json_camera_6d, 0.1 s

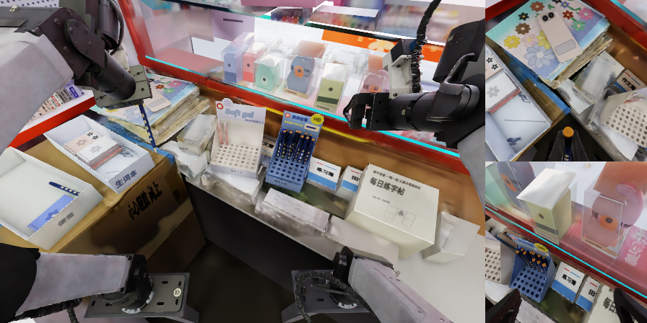R 268 -106 435, -2 -24 97, 100 -1 1, 93. L -243 -145 477, -13 -1 99, 96 -24 12, 9. Camera 454, 1 -65 -76
{"right": {"position": [0.268, -0.106, 0.435], "rotation": [-0.008, -0.970, -0.242, 1.000, -0.012, 0.014], "gripper": 0.093}, "left": {"position": [-0.243, -0.145, 0.477], "rotation": [-0.239, -0.970, -0.042, 0.963, -0.243, 0.120], "gripper": 0.009}}

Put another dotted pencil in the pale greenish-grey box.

{"right": {"position": [0.268, -0.106, 0.435], "rotation": [-0.008, -0.970, -0.242, 1.000, -0.012, 0.014], "gripper": 0.093}, "left": {"position": [-0.323, -0.111, 0.470], "rotation": [-0.414, -0.901, 0.125, 0.889, -0.372, 0.266], "gripper": 0.002}}
